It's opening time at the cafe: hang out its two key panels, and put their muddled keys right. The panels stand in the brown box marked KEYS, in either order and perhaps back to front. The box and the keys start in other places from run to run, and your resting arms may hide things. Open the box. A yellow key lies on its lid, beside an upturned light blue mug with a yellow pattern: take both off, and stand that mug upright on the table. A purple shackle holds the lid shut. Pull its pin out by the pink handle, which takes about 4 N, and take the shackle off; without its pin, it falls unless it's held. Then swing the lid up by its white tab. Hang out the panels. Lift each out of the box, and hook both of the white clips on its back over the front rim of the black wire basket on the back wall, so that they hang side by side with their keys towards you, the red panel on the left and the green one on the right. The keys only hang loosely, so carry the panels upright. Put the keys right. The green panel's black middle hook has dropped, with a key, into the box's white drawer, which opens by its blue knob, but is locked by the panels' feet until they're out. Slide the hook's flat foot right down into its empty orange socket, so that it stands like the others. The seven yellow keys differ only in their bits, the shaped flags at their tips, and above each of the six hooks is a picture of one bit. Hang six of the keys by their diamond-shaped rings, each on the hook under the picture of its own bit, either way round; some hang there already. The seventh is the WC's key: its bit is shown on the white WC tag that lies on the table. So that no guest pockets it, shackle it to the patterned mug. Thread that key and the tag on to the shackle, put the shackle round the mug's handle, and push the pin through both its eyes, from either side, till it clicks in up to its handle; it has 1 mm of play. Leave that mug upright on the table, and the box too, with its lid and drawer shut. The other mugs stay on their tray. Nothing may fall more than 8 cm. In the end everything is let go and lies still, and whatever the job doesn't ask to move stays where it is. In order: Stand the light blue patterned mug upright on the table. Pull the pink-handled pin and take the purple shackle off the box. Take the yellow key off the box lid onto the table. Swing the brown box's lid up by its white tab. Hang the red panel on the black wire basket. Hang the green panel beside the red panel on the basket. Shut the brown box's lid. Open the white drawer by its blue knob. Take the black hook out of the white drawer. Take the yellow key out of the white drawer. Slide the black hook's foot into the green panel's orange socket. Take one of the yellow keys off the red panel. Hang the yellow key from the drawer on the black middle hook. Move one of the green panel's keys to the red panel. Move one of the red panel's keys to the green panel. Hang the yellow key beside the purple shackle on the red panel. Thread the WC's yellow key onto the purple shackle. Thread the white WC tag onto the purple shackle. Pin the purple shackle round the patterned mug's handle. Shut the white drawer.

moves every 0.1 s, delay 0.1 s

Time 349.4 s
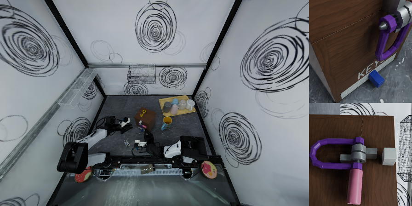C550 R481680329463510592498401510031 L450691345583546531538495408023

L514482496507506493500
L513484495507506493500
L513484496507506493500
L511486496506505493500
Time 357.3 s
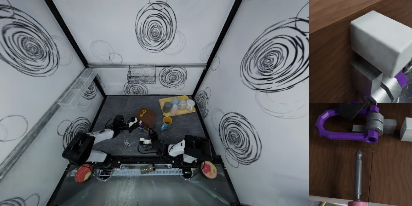C550 R490684334462512592494401511014 L467690347589535528530499405007

R505496498501502503500
R505497498501501503500
R505496498501501503500
R504496498501501504500
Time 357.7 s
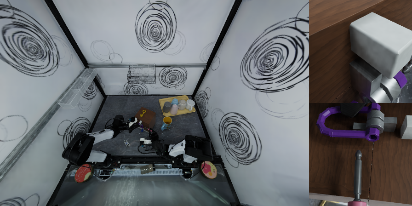C550 R491684334462513592493401511014 L467689347589535528530500405007

R501494499501501504500
R500495499501501504500
R500497500
hold
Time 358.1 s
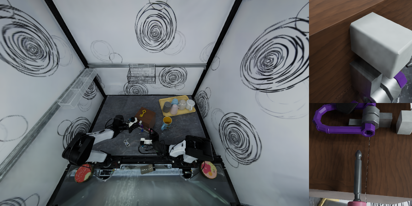C550 R491683334463511592496401510014 L467689347589535528530500405007

hold
hold
R500502500
R500502500
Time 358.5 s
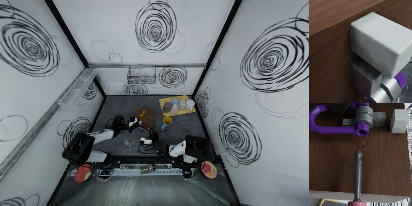C550 R491682334463510592497401510014 L467689346589535528530499405007

R500502500
R500502500
R500502500
R500502500
R500502500
R500502500
R500502500
R500502500
R500502500
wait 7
R502500491500500500490 L495500492500500500490
R505501482499499499490 L489500484
R505503483495497499488 L486501477498500500495
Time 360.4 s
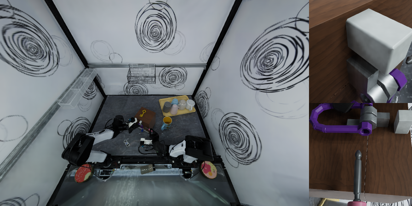C550 R491683332462511592496401510013 L466690345589535528530499405006

R505502490491496500488 L484501477497499500495
R505505498487496500488 L483507481490497501495
R502511499483493497490 L481512484484496501495
R502514501479492496490 L480516488478494501495
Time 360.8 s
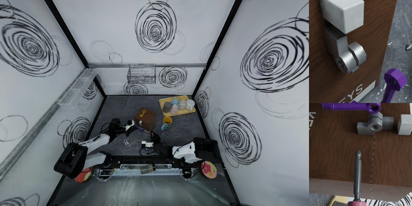C550 R493685329457521588494402520013 L460690339587537531535496406006

R502512501477491497490 L480519489474493501495
R503512498475490498490 L481518491472492500495
R505513495473489497490 L482514494472491500495
R506513493472489498490 L483509499472490499495
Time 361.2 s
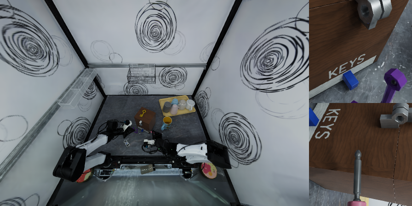C550 R496688330453540579490409541013 L453696337583548530545475414006

R507511491472490499490 L484504503473489498495
R508511489472490500490 L484504505473489498495
R509510487472490501490 L484506504473488498495
R510509487472491503490 L483506503473488498495
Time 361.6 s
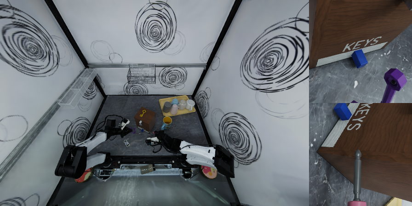C550 R501693331452558565486421560013 L448698338579554528554458427006

R510507486472491505490 L482506503473488498495
R509507484473491506490 L481506503473487498495
R508505483474491508490 L481507503473487498495
R507506482475490509490 L481507501473487498495
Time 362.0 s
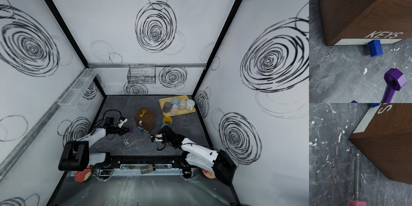C550 R508698330450573546488441580013 L442700340576560525563442447006

R507507482475491510490 L480508501473487498495
R507508481475491512490 L479508500473487498495
R506507481476491514490 L479509500472487498495
R505506481477492515490 L479509499472487497495
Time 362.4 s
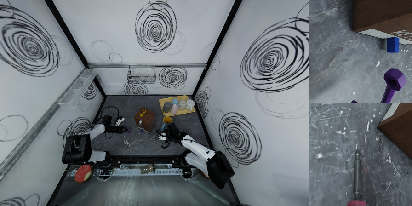C550 R514704327445579526492463593013 L435703341574565520568432472006

R504507481478492516490 L479509498472487497495
R504507481478493518490 L479509496472487496495
R504508481479495519490 L479509496472487496495
R502506482482495518490 L479509495471487496495
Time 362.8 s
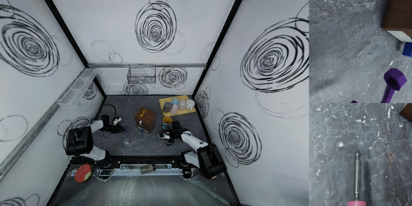C550 R520711324435576506496489599013 L427707343572568514568427501006

R499504482485496517490 L478508495471486496495
R496505484490495514490 L480508493473487495495
R495506487495496511490 L483507492474489495495
R494505490498496509490 L490511491480492495495
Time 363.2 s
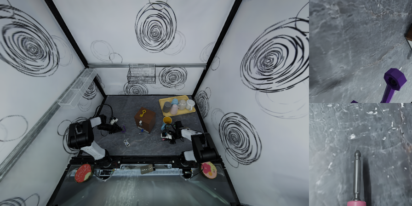C550 R521716322428570497496500600013 L420710344572569510565428526006

R495503493499497508490 L495515492485495496495
R495502495499498507490 L499514491489497497495
R495502495499498506490 L500513493491498497495
R496500493498499505490 L501512493493499498495
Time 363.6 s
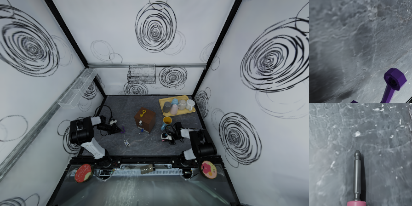C550 R520718322427568497495499600013 L419713343573568507563430532006

R498500492497499503490 L501512493493499497495
R499500491497499502518 L502510492493499497495
R500501491496499502518 L502507491493499497495
R500501491496499502515 L502505490493499497495
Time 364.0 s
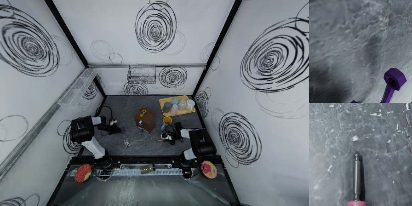C550 R519718323425566498494497600029 L418716344572569507563430532006

R500501490495499501500 L503504489493499497495
R500501490496499501500 L503504489493499497495
R500501490496499501500 L503504489492499497495
R506489493497499500500 L502503491493499497515
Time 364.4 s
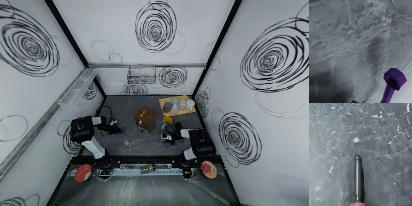C550 R519718322424565497494498600030 L419716344573569507563430533006

R511477496 L502501492494499498515
R513463505500503499500 L496487495496499498512
R511453514504505498500 L490477495
R506449518505511496500 L492465500502504502527
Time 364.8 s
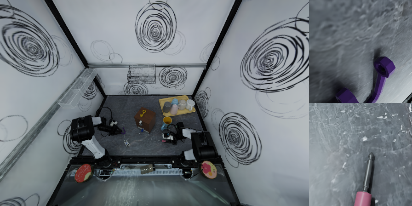C550 R522712320424565496496501600030 L419716341575566503560430539020

R502448519504516494500 L498456508508508504527
R500448521503522494500 L511454512514514507514
R500447523503526495500 L520457513516517508500
R501450523503528497500 L527460513517520508500
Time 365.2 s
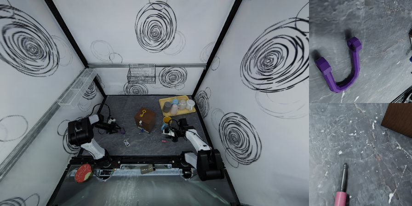C550 R523695326429569514512493599030 L419704343571570502567431529046

R501450524504530499500 L526461514518519508500
R502451524505530502500 L525461516520519509500
R502450525507531504500 L525459515521519509500
R503451526509531506500 L525458515522519509500
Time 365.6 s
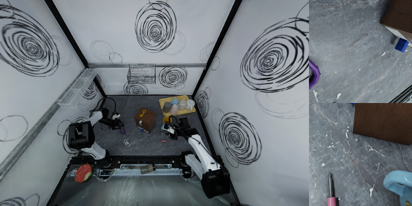C550 R524684328436570531536492593030 L428694346566575499575434505046

R503449527512530508500 L525457514522518508500
R505448529514530511500 L525457513523518508500
R505446530516530513500 L525455513524518507500
R505445530517529515500 L525454513524519507500
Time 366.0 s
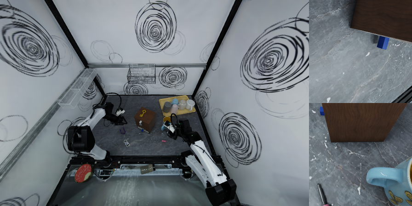C550 R525678331443567547556490582030 L435685349561579500578440483046

R506444530518528516500 L524453513525519507500
R508445530519528518500 L526455514525519506500
R509446529519528519500 L526455514526519506500
R510447527520527521500 L529457518526519505500
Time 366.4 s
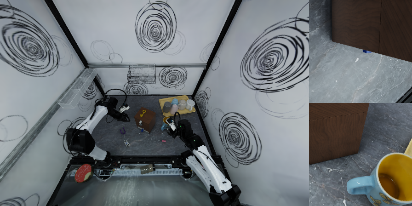C550 R527670335450558565574490566030 L443675351556583502576449460046

R511449526520526522500 L530459520526519505500
R511451524519524521500 L533463524526519505500
R510450522519522521500 L534469527525519505500
R507453518517516517500 L535472529525519505500
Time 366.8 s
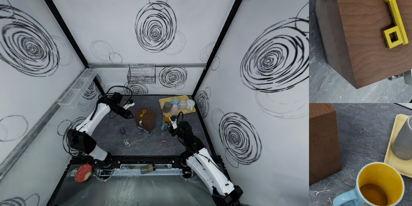C550 R529666339459548578587495549030 L453664355553584509569463437046

R505457515516511514500 L534472529525518504500
R503460512515507511500 L526475523521514502500
R501462510514505510500 L524476521520513501500
R501464508514505509500 L522477520520512501500
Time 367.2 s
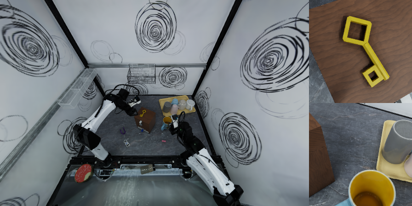C550 R531664341463543582591498541030 L461660360550585513558477422046

R500465508513504509500 L524476520519512500500
R500467507512503508500 L523476519518511499500
R498473506510502506500 L518478517516508498500
R498478505508501505500 L516480515515507498500
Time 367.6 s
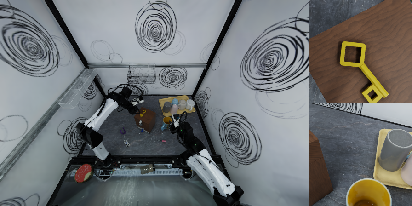C550 R531660342465537586592500538030 L466658363550585515552485416046

R498482503506500504500 L516480514514506498500
R499488502504500502500 L518478515515506498500
R499492501 L519478516515506498500
R500494500 L518478515515507497500
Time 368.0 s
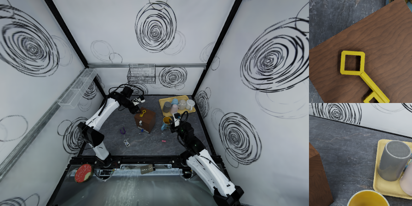C550 R531656343464531588593501537030 L468658364549585517549489413046

R500496500 L518478516515507497500
L515479514513505497500
L514480513513504497500
R500502499 L512481511511503496500
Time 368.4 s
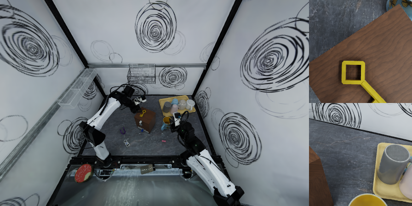C550 R531654343464530588593501537030 L469657365549585518546492411046

R500502499 L511481511511503496500
R500502499 L512481511511503496500
R500502499 L512481511511503496500
R500502499 L511482510510503496500
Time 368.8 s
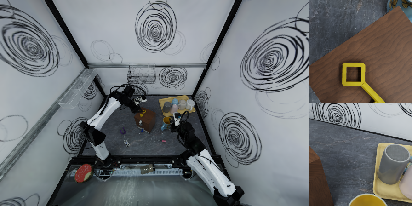C550 R531654343464530588593501537030 L471655366550584520544495411046

R500502500 L507487508508502497500
L504492506505501498500
R500502500 L501496503
L500497501
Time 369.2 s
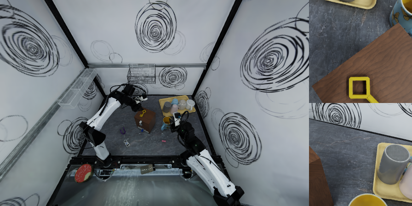C550 R531654343464530588593501537030 L472653368552582524543500410046

L500498499
L500498499
L499498499
L499498499
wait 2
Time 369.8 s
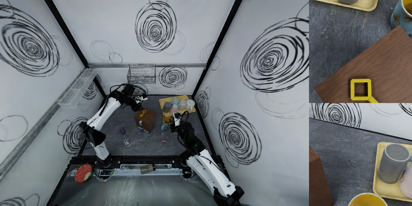C550 R531655343464530588593501537030 L473652368552581525543500410046

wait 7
L503510500499499500500
L506520502
L509530504499498500500
L510533505499497500500
L509526507501497499500
L508519508502497498500
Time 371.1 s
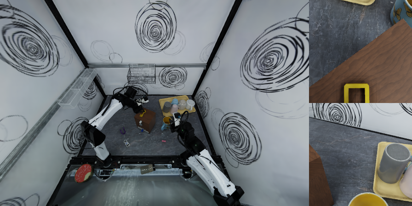C550 R531655343464531588593501538030 L474660368551583523543498410046

L507515507502497498500
L506513505502497499500
L506512504
L504509502
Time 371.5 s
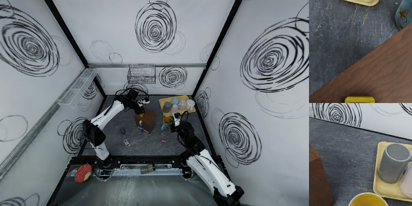C550 R531655343464531588593501538030 L476665370552582525544499410046

L503510502
L503512502
L503514501
L503513501
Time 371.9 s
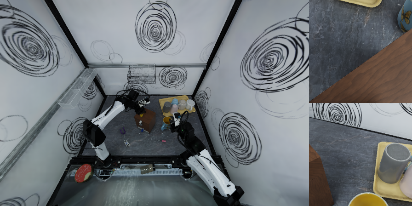C550 R531655343464531588593501538030 L477666371552582526545500411046

L502512500
L501510500
L501509499
L501508499
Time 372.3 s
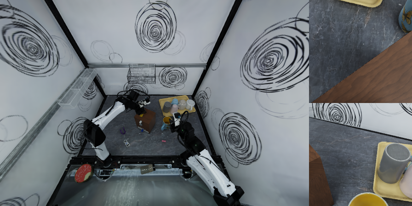C550 R531655343464531588593501538030 L477667371552581526545500411046

L501507499
L500505499
hold
hold
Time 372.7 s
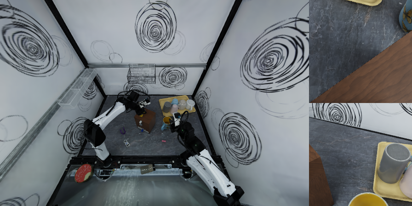C550 R531655343464531588593501538030 L478669371552582526546500411046

hold
hold
hold
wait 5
L500501500500500500471
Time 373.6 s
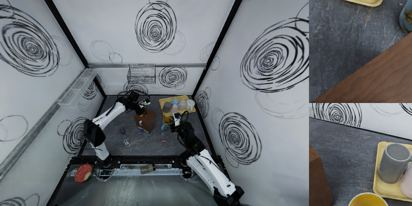C550 R531655343464531588593501538030 L478669371552581527546500411046

L500501499500500500471
L500502500499500500484
L500502500499500500491
L500502500499500501492
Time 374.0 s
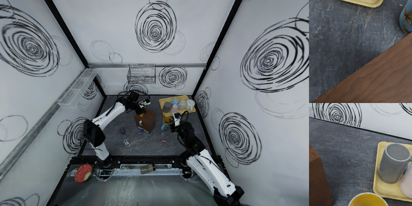C550 R531655343464531588593501538030 L478669371552581527546500411026

L500502499499500501492
L497489500
L494477501
L480475500500499500490
L469479500502498499490
L464489498
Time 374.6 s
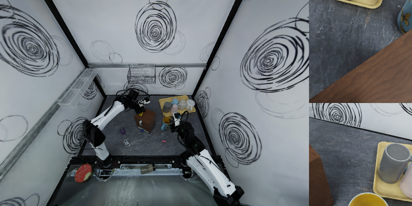C550 R531655343464531588593501538030 L476664370551582527547500411026

L459492495501499499490
L461492493503500497490
L461496492503501497490
L462502495503501497490
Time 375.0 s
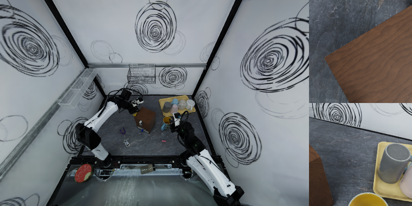C550 R531655343464531588593501538030 L461665370548583529551501414026

L466507500504501497490
L470512502504502497490
L477518507505502496490
L483522511506503496490
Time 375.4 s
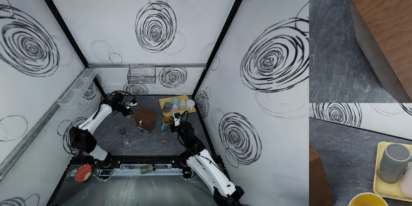C550 R531655343464531588593501538030 L448671368546584529554500416026

L487524513506503496490
L488525516506503496490
L489527518506503496490
L490531518505503496490
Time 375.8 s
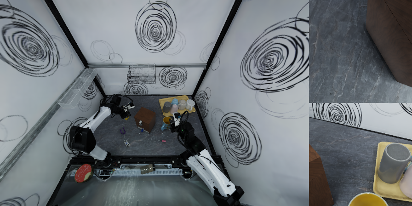C550 R531655343464531588593501538030 L442681369546584530555501416026

L489536516503503496490
L488537515503503496490
L487536515503503496490
L486536514503503496490
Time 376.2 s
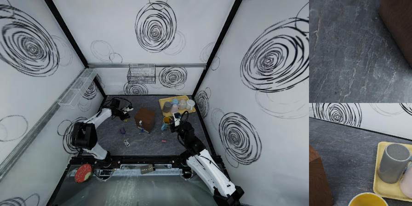C550 R531655343464531588593501538030 L437694372546584530555500416026

L486536512503503496490
L486534510503503496490
L487532509503503496490
L489530508503504496490
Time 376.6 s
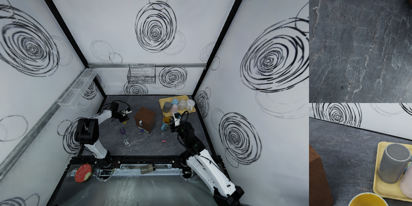C550 R531655343464531588593501538030 L431708374546584529555499416026

L494526507503504496490
L499522505503503496490
L502515505503503496490
L503511504503502496490
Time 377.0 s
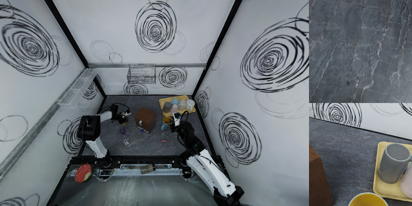C550 R531655343464531588593501538030 L428715374546584529554500416026

L502509504502502496490
L502510502501502496490
L502508502501502496490
L502506501500502496490
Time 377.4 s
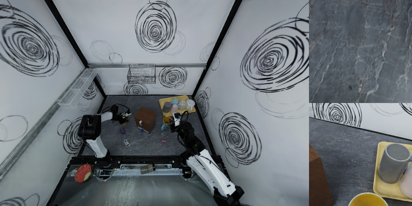C550 R531655343464531588593501538030 L428718375546583531553502416026

L502504500500502496515
L502503500500502496515
L502503500500501496511
L502503500500501496500
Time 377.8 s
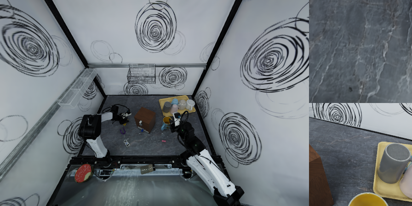C550 R531655343464531588593501538030 L429718375547583531553502415039

L502503499499501496500
L501503499
L498490497
L494477495
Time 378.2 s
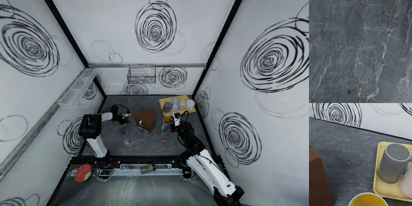C550 R531655343464531588593501538030 L429718375549582530553500415039

L497464491501499500500
L500452489503498501500
L512442483509494501500
L521443473511489500500
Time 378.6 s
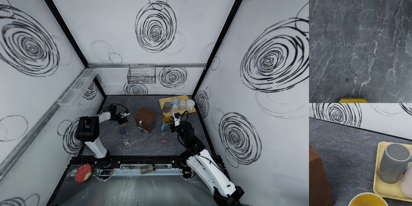C550 R531655343464531588593501538030 L428707373550580534554503416039

L528450463511485499500
L529453467514482498500
L523460475515481496500
L518466480515480494500
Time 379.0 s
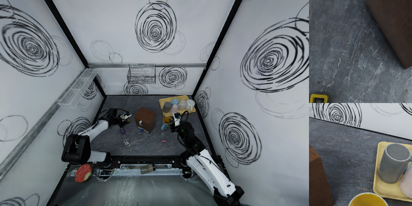C550 R531655343464531588593501538030 L438695359549575545559510420039

L513472486513481494500
L515473486514481492500
L517472486516481490500
L513475490515483490500
